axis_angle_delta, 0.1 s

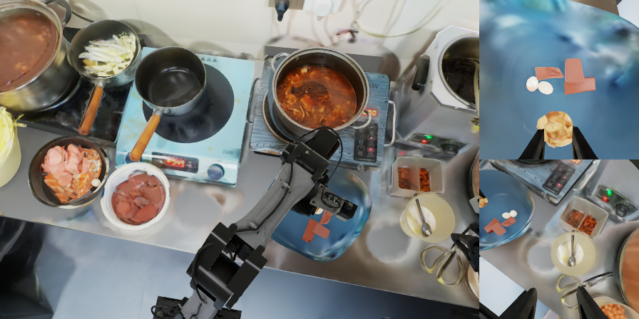R 267 -286 254, 47 31 -83, 55 -83 0, 44. L 308 4 109, -12 -30 -95, -94 34 1, 28. Camera 89 139 1018, 32 5 -95, 17 -99 0

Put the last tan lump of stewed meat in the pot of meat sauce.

right position: 0.0 0.0 0.0; gripper: 4.4
left position: 2.2 0.3 2.1; rotation: -0.46 0.17 0.87 7.7; gripper: 2.6
